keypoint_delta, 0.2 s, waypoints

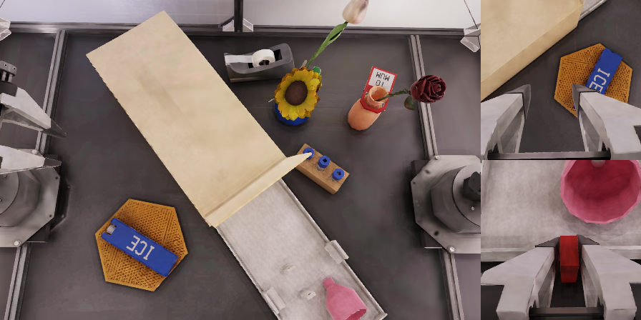R 221 739 -130, -50 51 70, 81 0 58, 12. L -228 431 152, 58 82 0, -1 1 -100, 32. Camera 773, 1 95 30, 100 -1 0

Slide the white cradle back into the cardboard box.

R500499501506500504494500496 L500500500500500495500500504
